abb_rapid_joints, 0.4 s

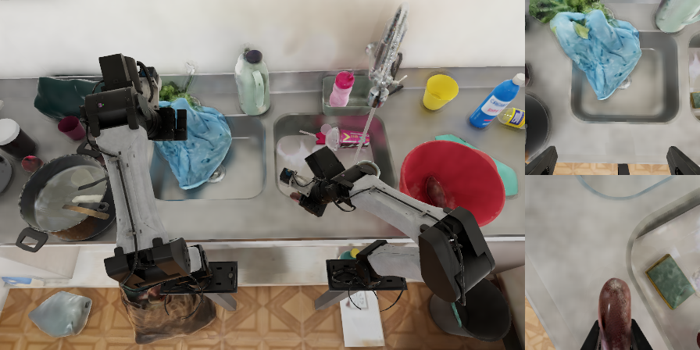R joints 32 70 37 -36 -10 -28, 201 -69 204, 20 34 -92, 88 -47 2, 23. L joints 13 77 99 -83 6 11, 280 278 457, 50 1 -87, 0 -100 -1, 95. Camera -152 44 1037, 47 1 -89, -2 -100 -2
T_ROB_R: MoveAbsJ [32.2,70.3,37.2,-36.1,-10.1,-28.4], vmax, fine, tool0;
T_ROB_R: g_MoveTo 23.3;
T_ROB_L: MoveAbsJ [13.2,76.7,98.6,-82.7,6.1,11.5], vmax, fine, tool0;
T_ROB_L: g_MoveTo 94.6;

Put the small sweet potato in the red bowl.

T_ROB_R: MoveAbsJ [13.7,59.9,43.8,-56.5,-10.6,-30.9], vmax, fine, tool0;
T_ROB_R: g_MoveTo 18.5;
